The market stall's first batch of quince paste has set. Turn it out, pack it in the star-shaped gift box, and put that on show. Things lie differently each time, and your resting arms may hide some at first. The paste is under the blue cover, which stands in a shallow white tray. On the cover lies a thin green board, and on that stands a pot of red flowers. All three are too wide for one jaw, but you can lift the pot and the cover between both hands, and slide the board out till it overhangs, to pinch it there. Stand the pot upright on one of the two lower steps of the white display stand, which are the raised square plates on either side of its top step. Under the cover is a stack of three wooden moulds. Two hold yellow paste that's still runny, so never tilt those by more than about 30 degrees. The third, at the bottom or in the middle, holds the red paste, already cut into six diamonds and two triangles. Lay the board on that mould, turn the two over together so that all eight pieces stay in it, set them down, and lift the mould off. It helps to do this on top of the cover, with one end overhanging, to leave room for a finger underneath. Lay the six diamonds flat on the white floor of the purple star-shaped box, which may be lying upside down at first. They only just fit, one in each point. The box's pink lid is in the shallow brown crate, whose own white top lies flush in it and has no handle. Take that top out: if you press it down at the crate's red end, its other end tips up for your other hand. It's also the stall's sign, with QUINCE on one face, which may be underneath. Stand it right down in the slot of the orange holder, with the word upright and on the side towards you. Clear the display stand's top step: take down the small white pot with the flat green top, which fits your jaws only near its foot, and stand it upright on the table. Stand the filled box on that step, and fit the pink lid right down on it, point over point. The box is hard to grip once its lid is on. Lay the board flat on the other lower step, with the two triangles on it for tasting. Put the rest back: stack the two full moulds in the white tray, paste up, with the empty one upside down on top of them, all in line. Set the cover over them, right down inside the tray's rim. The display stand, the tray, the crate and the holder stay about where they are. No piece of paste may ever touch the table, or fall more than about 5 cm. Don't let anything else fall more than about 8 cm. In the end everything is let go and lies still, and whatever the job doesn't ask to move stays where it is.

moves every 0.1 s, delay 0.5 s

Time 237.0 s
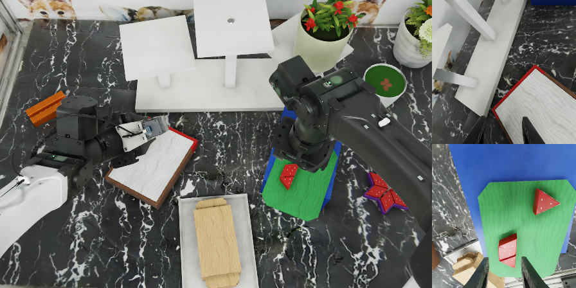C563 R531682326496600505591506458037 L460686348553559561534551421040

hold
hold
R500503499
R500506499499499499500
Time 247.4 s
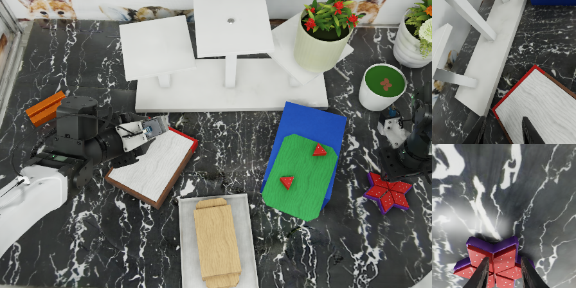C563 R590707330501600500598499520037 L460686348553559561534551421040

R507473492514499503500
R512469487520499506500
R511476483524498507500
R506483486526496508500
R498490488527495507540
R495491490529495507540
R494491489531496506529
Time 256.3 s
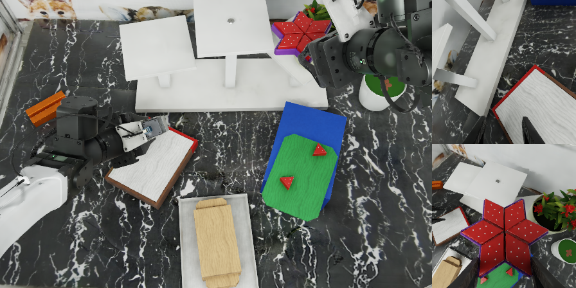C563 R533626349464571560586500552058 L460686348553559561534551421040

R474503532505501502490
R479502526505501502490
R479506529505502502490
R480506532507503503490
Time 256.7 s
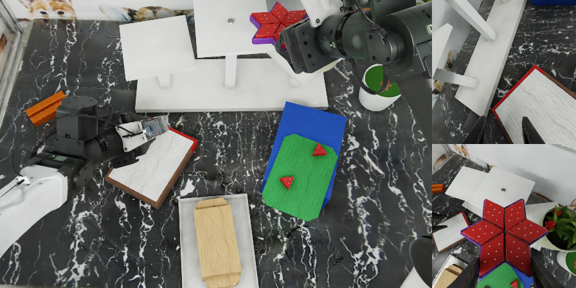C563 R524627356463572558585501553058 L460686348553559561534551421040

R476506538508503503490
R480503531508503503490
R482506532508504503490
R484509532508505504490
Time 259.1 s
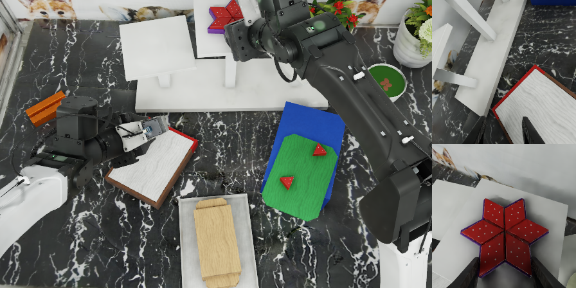C563 R505653383466567566589500546058 L460686348553559561534551421040

R502502499
R502502499
R502502499
R502502499
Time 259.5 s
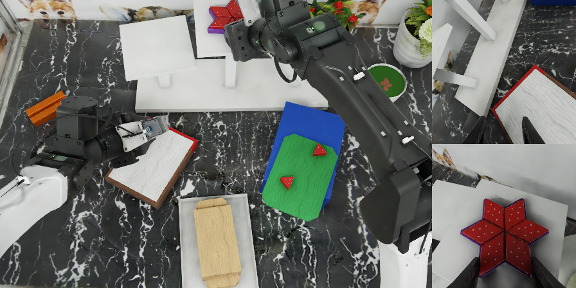C563 R505653383466566566589500546058 L460686348553559561534551421040

R502502499
R502502499
R502502499
R502502499
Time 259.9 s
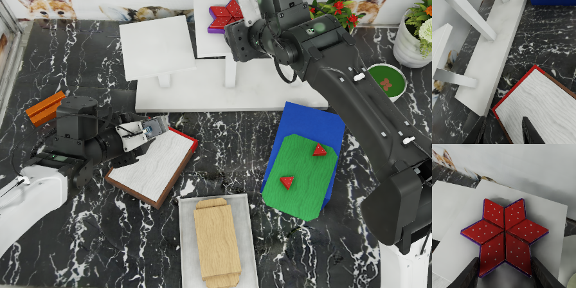C563 R506653383466566567589500546058 L460686348553559561534551421040

R502502499
R502501499
R502502499
R501502499
R501502499
R501502499
R501502499
R501501499
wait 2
R500501499499500500527
R500501499499500500527
R499501500500499501519
R497501500
R496501500
R496501500
R497501500
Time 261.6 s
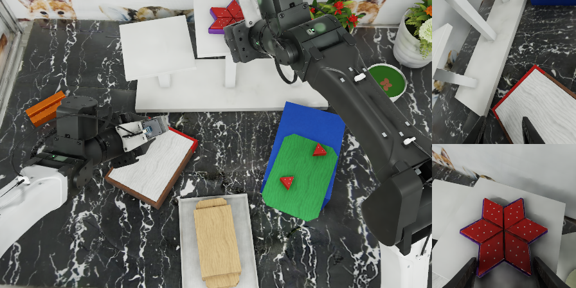C563 R506653383467567567589499545074 L460686348553559561534551421040

R497501500
R497501500
R497500500
hold
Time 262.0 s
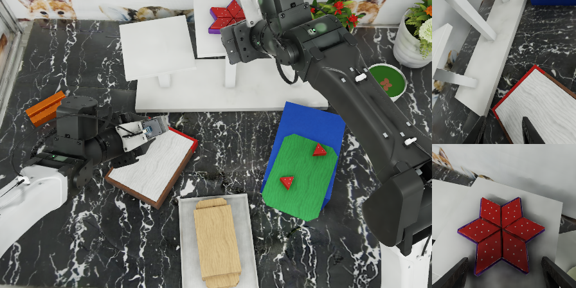C563 R507653383468567567590499544083 L460686348553559561534551421040

hold
hold
hold
R503492496 L503502502499502503460
R505484491 L506503504497505506460
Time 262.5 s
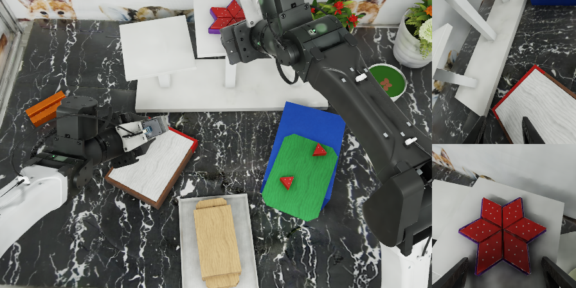C563 R506653383467566567589500545083 L460686348553559561534551421040

R507478485501500499500 L510505507494509511482
R509472479501499498500 L512508509492512515500
R505466471505497496500 L512512506490514518500
R500462466508496494500 L510517501488515520500
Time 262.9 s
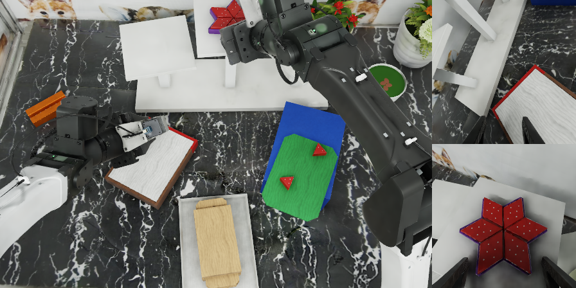C563 R506653383466566567589500545083 L460686348553559561534551421029

R494462461513493492500 L507520496487514520500
R491464460516492490500 L505520492487514520500
R495469470515494491500 L502518490488511516500
R495471474517494492500 L500516489488511516500
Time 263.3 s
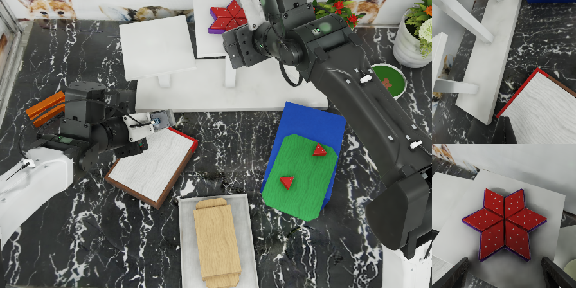C563 R508653377467570563588499547083 L464685352552566554521551417000

R496473475519494491500 L500515490488512516500
R498476478517496492500 L501513491490511515500
R496473476519494493460 L501513490489511516500
R496473475521494494460 L500514487488512517500
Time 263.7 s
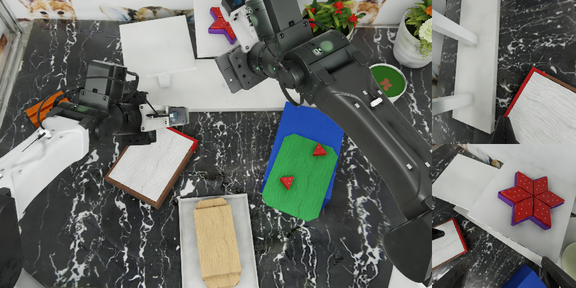C563 R504649362468572562581487558083 L467688354546578541502546411000

R499476480519495495474 L499512489489510515500
R496478479520494495495 L499513488489511516500
R495481480521494495500 L499513487487511517500
R497484484519496496500 L499511489489510515500
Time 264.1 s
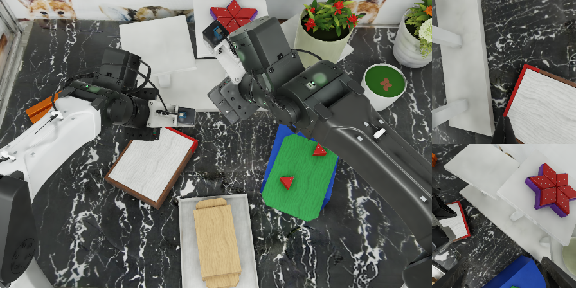C563 R502650352470572563573474564075 L468689354540585533490540409000

R493486483520494496500 L499512489488510515500
R491487485521494497500 L497514487488510516500
R493487489519496498500 L497513489489509514500
R488489489520494498500 L497516487489508513500
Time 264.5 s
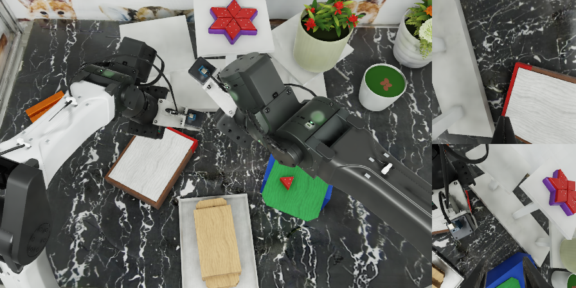C563 R501652341471569567561460568040 L470690354532592524476532408000

R485491491522494498500 L497517486489508513500
R488489494519496500500 L497515489491507511500
R481490494520495500500 L496520489492505509500
R476489497521494501500 L495525489494504507500
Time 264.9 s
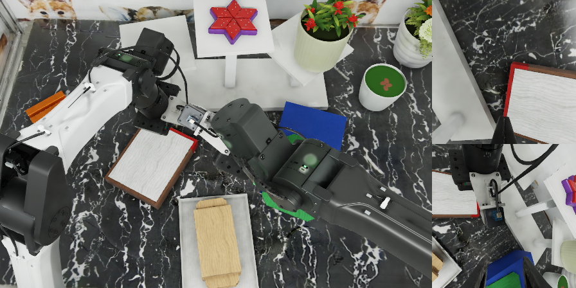C563 R499658331471566570547446570040 L472692355523596516465523409000

R480488500519496502500 L495523491495503505500
R474493499519494500500 L496520490495502504500
R470497501520494498500 L497516491495502504500
R474497502517496499500 L497513491495502504500
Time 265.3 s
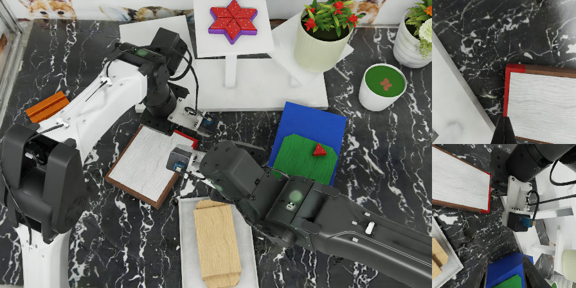C563 R496666324470561573531434568040 L473695354515598510458515411000

R471500500517495498500 L497512491495502504500
R468498501519495498500 L497512491495502504500
R472493502516497500500 L497511491495502503500
R469498500517495498500 L497510492495502503500
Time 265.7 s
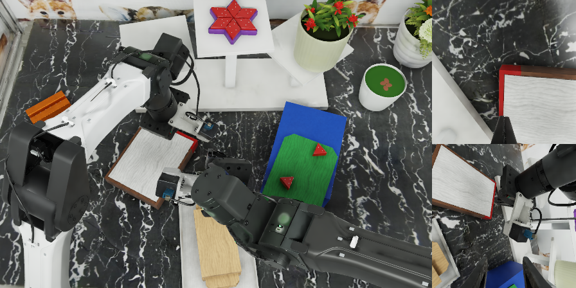C563 R490669321466554577520424562040 L472698353513599508457513411000

R467497501519495497500 L497506493496501502500
R472493502516497500500 L498503494
R470498499517496498500 L499500497
R470495500517497499500
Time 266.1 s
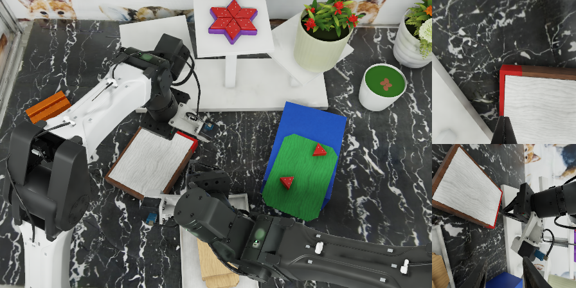C563 R481677318463548579502415553040 L472699353512599508456512411000

R472492501516498500500
R474494501514499501500
R477488504513500504500
R477485505512501506500
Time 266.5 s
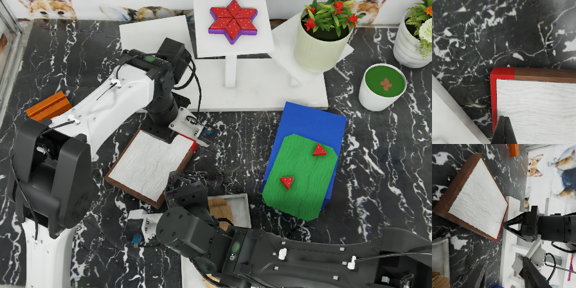C563 R474682316460544581490411543040 L471701352510599505455509411000

R481485505510501507500
R485485506507502508500
R488485507506503509500
R489487508505504509500
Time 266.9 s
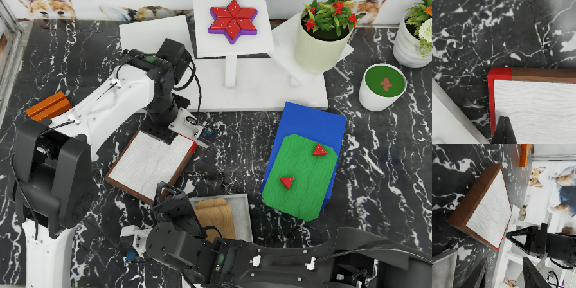C563 R468689315459540582477409533040 L471701351510599504455508411000

R490489508504504509500
R491490509503504509500
R492489509503504509500
R492487509503504510500
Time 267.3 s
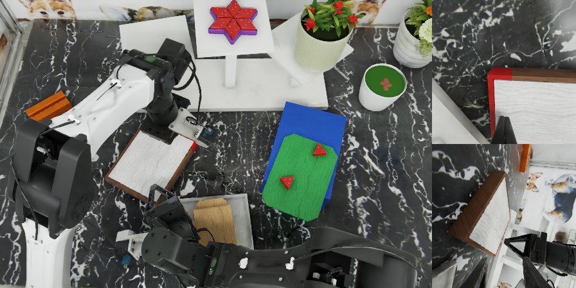C563 R465692315458537583473408527040 L471701351510599504455508411000

R491486507503503510500
R492484507503503509500
R492484506503503509500
R493485506503503509500
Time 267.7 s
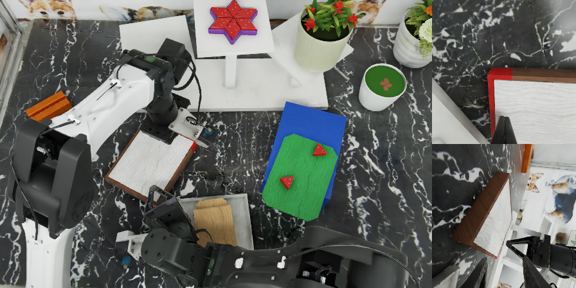C563 R464694315458536583472408526040 L471701351510599504455508411000

R493485506503503509500
R494486506503503508500
R496489505502503506500
R498493503501502503500
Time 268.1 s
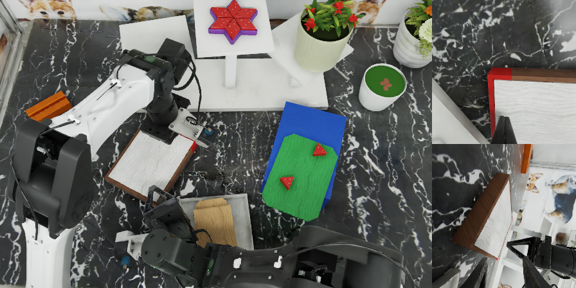C563 R464694315458535583473407526040 L471701351510599504455508411000

R500498502
hold
R501502500
R501502500
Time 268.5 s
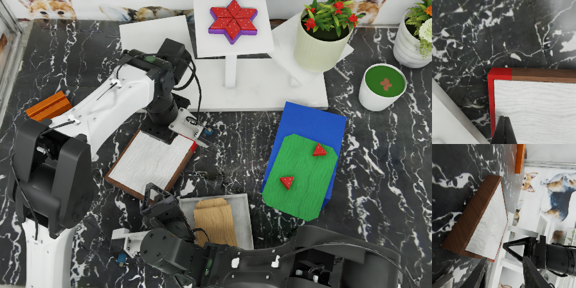C563 R462692316457531585478405524040 L471701351510599504455508411000

R501502500
R501502500
R501502500
R501502500
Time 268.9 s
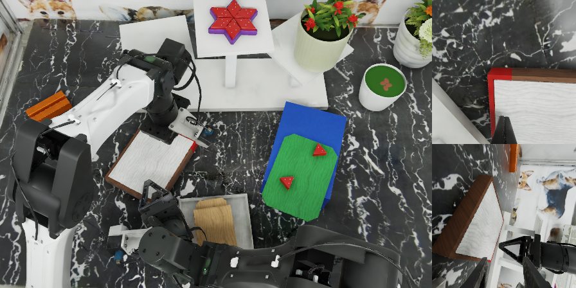C563 R462690317457529586481405523040 L471701351510599504455508411000

hold
hold
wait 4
R502498492 L500503500
R504497486 L500505499
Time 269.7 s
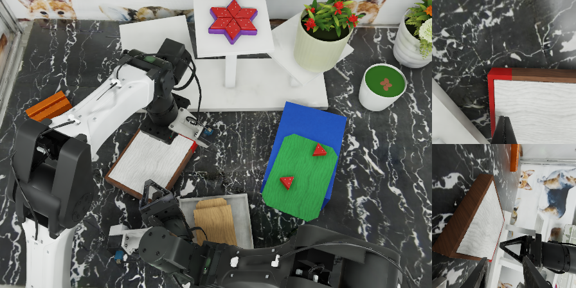C563 R462691317458530586481405524040 L471701351510599504455508411000

R505496484 L500507499
R506495487 L499509497
R505492491 L498512495
R505489496 L498514494
R504488497 L498514495
R504488496 L499514496
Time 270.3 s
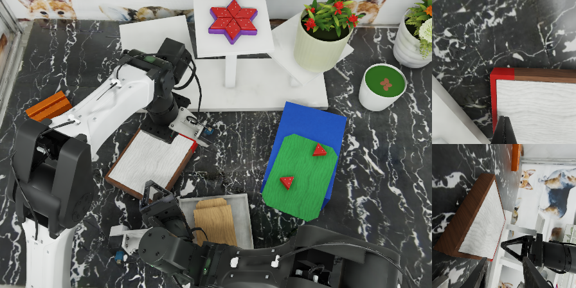C563 R462691316458531585480405524040 L472701352510599505455509411000

R504488497 L499515496
R502489497 L498517495
R500493497 L498518494497500501500
R500499498 L498516494497500501500
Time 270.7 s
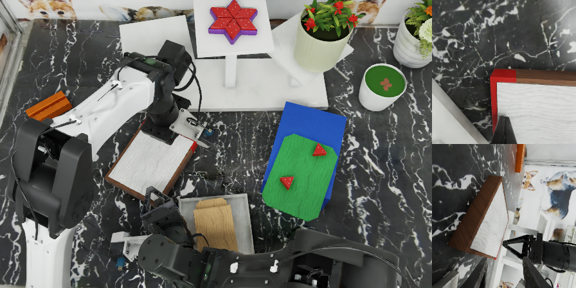C563 R463693314458532585479405525040 L472703352510599506455510411000

L498514494497500502500
L498513494497500502500
L498513493497500502500
L497513493497500502500
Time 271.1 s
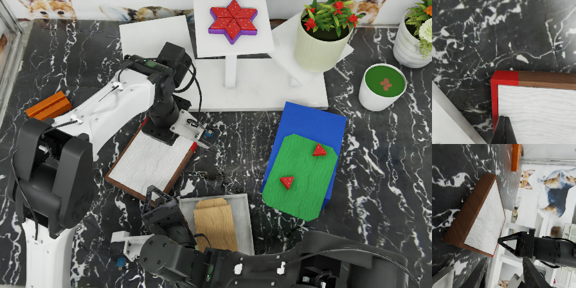C563 R464690313458530586480405524040 L472704353511599507455511411000

L498512493497500502500
L498511493497500502500
L498507495
L498503496
